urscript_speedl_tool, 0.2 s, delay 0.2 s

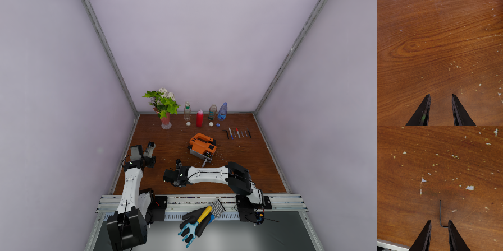R -42 848 245, -9 95 29, 96 1 27, 24. L -233 783 353, 15 82 56, 97 0 -25, 29. Camera 895, 1 78 63, 100 -1 0

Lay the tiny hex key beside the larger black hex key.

speedl(in_tool([-0.001, 0.000, -0.001, 0.00, 0.03, 0.01]), a=5) # right
rq_move(188) # right
speedl(in_tool([0.000, 0.000, 0.000, 0.00, 0.00, 0.00]), a=5) # left
rq_move(170) # left
